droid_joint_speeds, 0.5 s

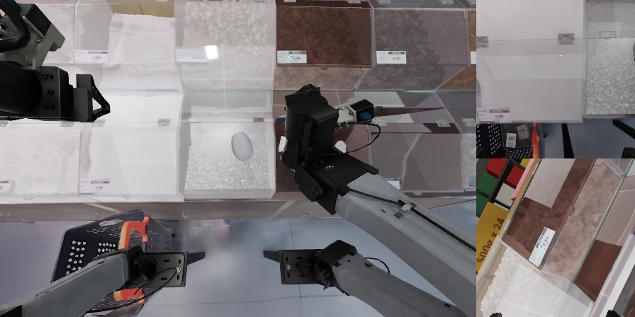R joints 28 67 39 9 49 71, 357 -186 340, 90 -38 -22, -39 -45 -81, 70. L joints 12 77 98 -83 6 12, 277 271 415, 48 0 -88, -2 -100 -2, 92. Camera 51 -3 671, 43 -2 -90, -2 -100 2

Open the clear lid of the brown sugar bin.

[-0.05, 1.04, 0.77, 0.14, 0.46, -0.60, 0.24, 0.00, 0.00, 0.00, 0.00, 0.00, 0.00, 0.00]
